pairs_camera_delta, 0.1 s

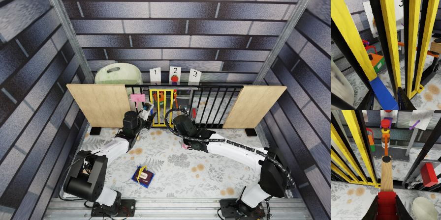R 84 54 834, -9 -36 93, 99 -8 7, 23. L -72 12 877, 51 -51 70, 82 54 -20, 34. Camera 886, 1 -64 -77

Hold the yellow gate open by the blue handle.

R: position x=-1 y=-3 z=-2 rotation rx=+0.4 ry=-0.1 rz=-0.3 grip=-23 | L: position x=-14 y=+0 z=-3 rotation rx=+1.0 ry=-2.6 rz=-1.6 grip=-2
